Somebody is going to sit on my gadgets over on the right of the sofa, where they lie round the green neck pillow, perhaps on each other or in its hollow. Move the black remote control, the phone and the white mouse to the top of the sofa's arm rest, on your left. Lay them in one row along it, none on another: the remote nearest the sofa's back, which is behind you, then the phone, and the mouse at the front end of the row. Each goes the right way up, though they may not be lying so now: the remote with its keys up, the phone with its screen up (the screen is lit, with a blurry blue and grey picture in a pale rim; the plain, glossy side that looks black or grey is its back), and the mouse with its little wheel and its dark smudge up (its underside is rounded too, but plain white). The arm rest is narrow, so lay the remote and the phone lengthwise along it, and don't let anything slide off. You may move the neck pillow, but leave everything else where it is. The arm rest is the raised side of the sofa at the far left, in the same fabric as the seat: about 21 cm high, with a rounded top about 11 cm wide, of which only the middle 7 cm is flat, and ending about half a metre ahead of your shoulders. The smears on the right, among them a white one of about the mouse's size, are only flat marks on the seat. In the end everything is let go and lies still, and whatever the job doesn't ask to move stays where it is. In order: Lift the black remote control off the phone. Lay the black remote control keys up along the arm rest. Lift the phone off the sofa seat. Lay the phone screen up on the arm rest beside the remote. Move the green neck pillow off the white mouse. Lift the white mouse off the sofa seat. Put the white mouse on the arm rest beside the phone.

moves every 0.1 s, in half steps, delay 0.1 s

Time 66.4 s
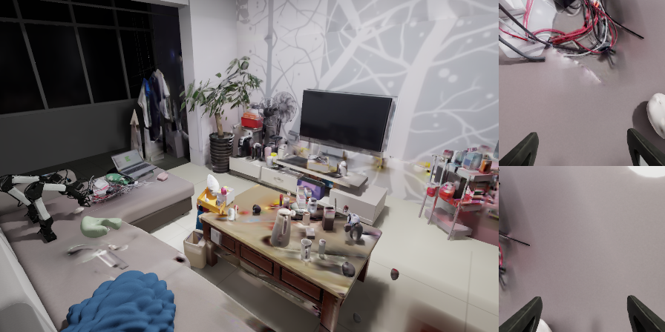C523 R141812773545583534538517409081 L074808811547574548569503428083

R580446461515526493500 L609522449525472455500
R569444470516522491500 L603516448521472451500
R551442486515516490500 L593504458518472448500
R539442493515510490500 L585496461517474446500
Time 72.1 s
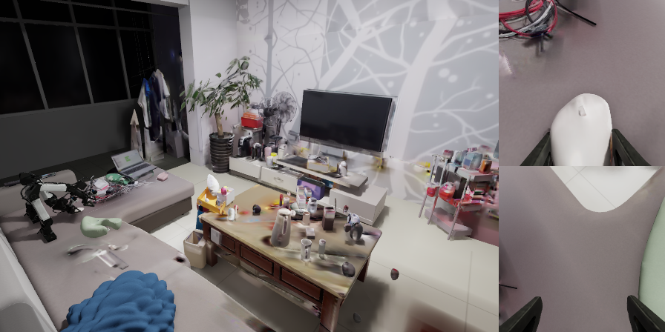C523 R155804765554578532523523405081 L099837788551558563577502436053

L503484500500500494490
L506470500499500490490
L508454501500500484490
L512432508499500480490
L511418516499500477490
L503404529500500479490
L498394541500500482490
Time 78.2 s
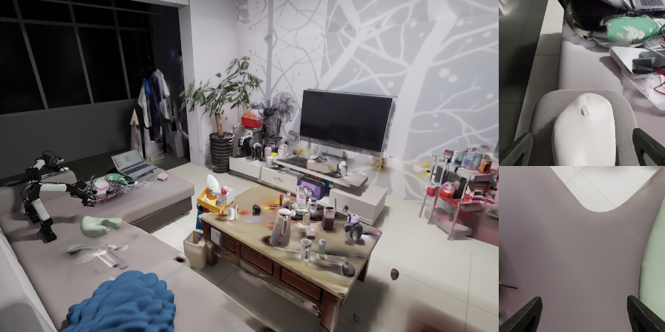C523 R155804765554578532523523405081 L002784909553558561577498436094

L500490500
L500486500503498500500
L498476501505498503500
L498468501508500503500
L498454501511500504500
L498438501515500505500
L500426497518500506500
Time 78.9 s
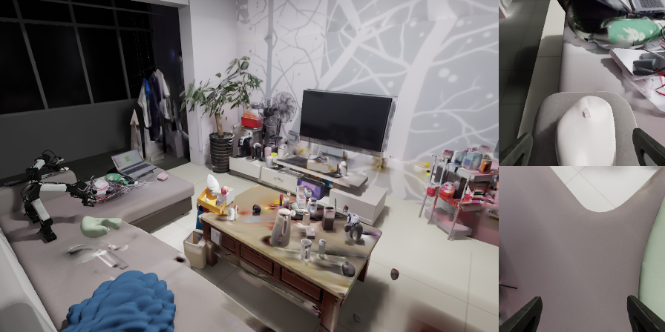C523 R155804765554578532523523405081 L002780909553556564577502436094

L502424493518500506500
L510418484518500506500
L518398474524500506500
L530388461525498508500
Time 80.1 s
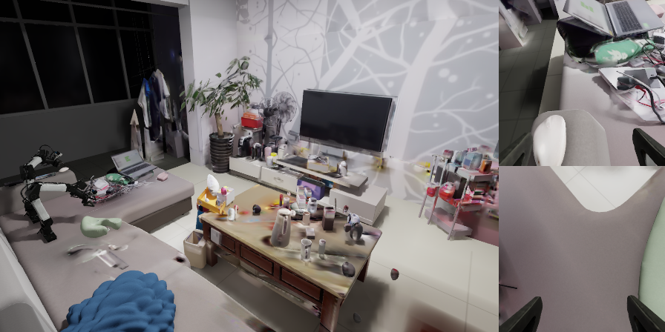C523 R155804765554578532523523405081 L017761894551548571575515436094

L522476486508496503500
L510480494507494502500
L506484498505496503500
L504482499505496503500
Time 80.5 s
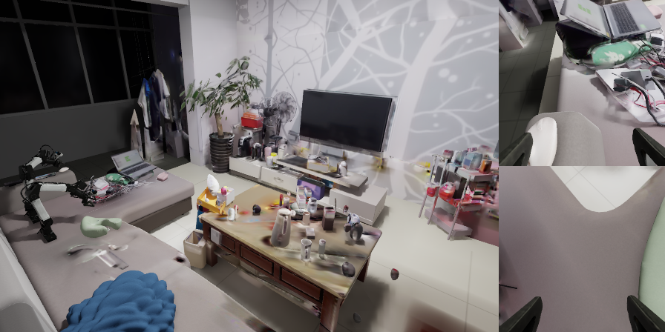C523 R155804765554578532523523405081 L019760892551547572576516437094

L504482499505496503500
L504480499507498502500
L506480498506498500500
L505482496
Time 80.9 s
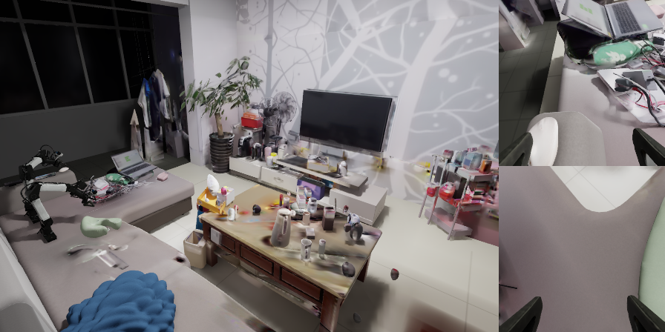C523 R155804765554578532523523405081 L019759892550547573576517437094

L503488497
L502496499
hold
L498506501
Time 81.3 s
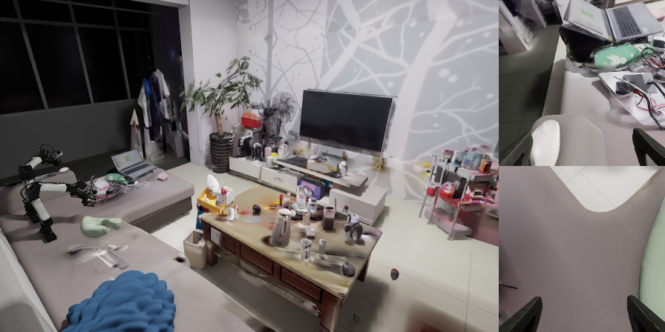C523 R155804765554578532523523405081 L019757892549545574577518438094

hold
hold
hold
hold
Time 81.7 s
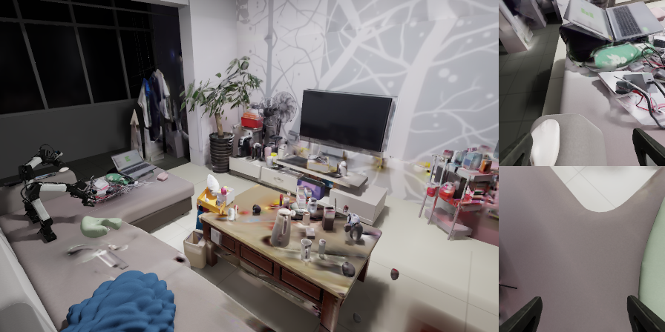C523 R155804765554578532523523405081 L019757892549546574577518438094

hold
hold
hold
hold
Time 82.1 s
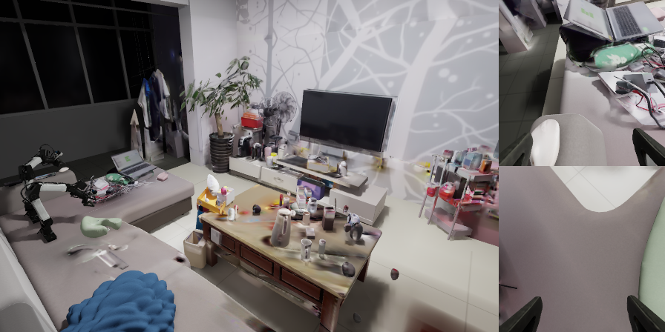C523 R155804765554578532523523405081 L019757892549546574577518438094

hold
hold
hold
hold
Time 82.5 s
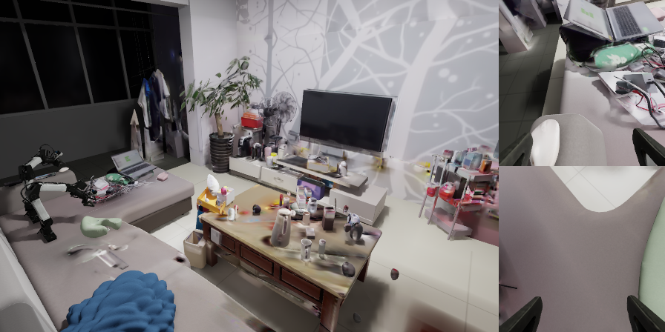C523 R155804765554578532523523405081 L019757892549546574577518438094

done
